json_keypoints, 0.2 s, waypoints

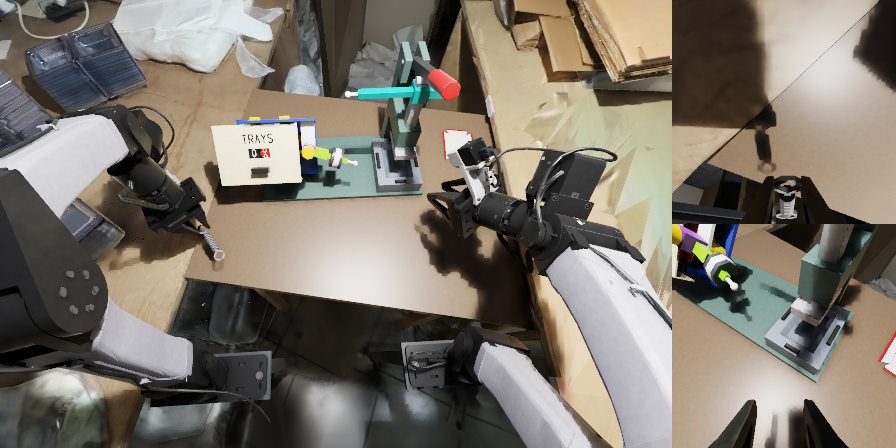R 290 -206 143, 68 46 -57, 57 -82 0, 36. L 279 266 63, -13 -17 -98, 56 -82 8, 20. Camera 32 10 599, 41 -4 -91, -6 -100 1
{"right": {"points": [209.1, -261.3, 211.3, 274.4, -182.8, 142.4, 306.0, -228.5, 142.6]}, "left": {"points": [294.5, 287.1, 179.8, 290.6, 249.7, 64.1, 268.2, 282.6, 61.1]}}

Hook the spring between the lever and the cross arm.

{"right": {"points": [209.2, -261.3, 211.2, 274.2, -182.5, 142.4, 306.3, -228.9, 142.6]}, "left": {"points": [281.5, 268.4, 195.8, 287.9, 233.5, 80.7, 280.5, 251.6, 76.6]}}
